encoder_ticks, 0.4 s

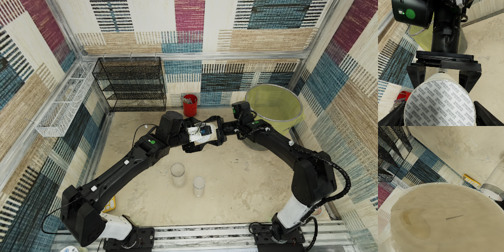R joints 22 97 77 -19 -54 106, 359 -16 245, 12 92 -38, -80 -14 -59, 82. L joints -39 80 73 -21 14 47, 318 2 299, 50 -73 -46, -81 -20 -56, 85. Camera -120 56 885, 63 -1 -78, -3 -100 -1
2300,3153,2930,1831,1434,3258,82,1604,2960,2878,1813,2212,2585,85

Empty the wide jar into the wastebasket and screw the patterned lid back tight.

2300,3152,2937,1836,1430,3266,41,1548,2921,2799,1931,2056,2306,45
